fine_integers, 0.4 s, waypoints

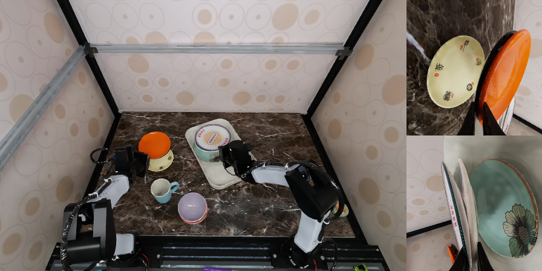R 429 -29 99, 79 40 -46, -41 -21 -89, 12. L 370 304 102, 76 -17 -63, 60 -20 78, 10. Camera -125 52 874, 63 0 -77, 1 -100 0
42896,-2930,9877,-18080,11124,-6691,1211,36985,30433,10204,18904,14160,7289,972

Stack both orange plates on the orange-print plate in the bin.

43442,-4312,7955,-17532,11968,-7550,0,36985,30435,10204,18895,14168,7284,0
